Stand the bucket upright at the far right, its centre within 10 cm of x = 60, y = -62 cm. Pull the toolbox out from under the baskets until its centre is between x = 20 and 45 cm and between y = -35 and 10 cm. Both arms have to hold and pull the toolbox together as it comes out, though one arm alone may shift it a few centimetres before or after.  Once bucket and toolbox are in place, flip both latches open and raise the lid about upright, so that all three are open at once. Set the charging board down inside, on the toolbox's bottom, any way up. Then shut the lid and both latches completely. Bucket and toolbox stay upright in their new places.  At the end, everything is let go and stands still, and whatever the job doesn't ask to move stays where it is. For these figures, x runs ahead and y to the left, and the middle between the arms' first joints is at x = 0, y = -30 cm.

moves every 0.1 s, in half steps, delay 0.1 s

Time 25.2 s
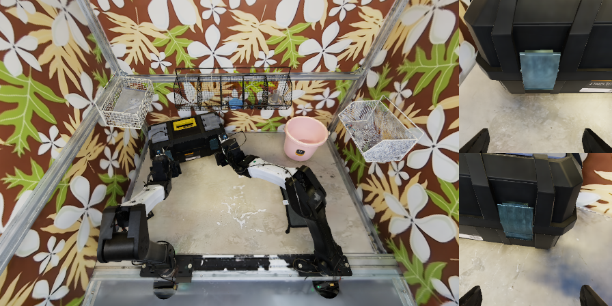C552 R489685400469557576592497540079 L419688378475554580596501529079

R479498511510520506500
R482498510510518506500
R484500507509516505500
R487500506507516504500
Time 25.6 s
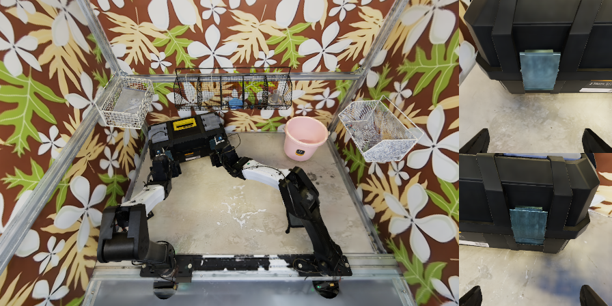C552 R485686400471555578593498536079 L419688378475554580596501529079

R491500506507516504500
R491500506507514504500
R493504503505514503500
R496506502505512503500
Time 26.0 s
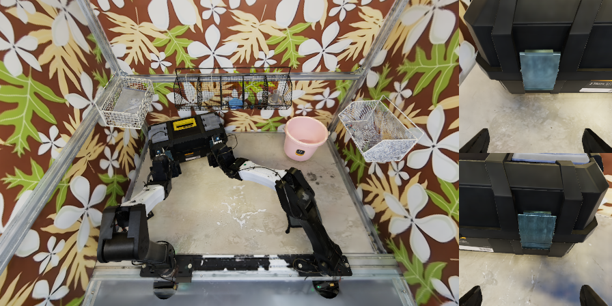C552 R482686401472553580594498534079 L419688378475554580596501529079

R499504502505512503500
R503502502503512502500
R506500506505512503500
R506500506503510502500
